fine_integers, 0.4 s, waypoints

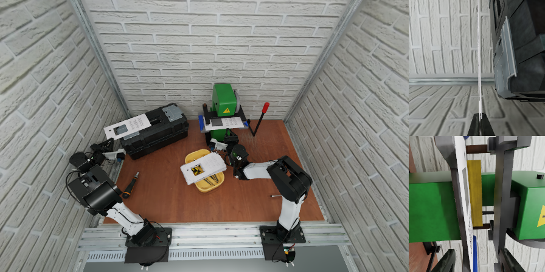R 466 -75 198, 99 12 3, -2 -4 100, 45. L 403 525 214, 97 -25 0, 0 0 -100, 2. Camera -105 83 900, 62 -3 -79, -2 -100 3
46588,-7477,19791,11599,12632,13427,4458,40348,52479,21428,-10732,13937,-13942,207

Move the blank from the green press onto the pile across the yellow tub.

47190,-7163,18613,11575,12932,12955,4564,40348,52477,21426,-10734,13933,-13947,0
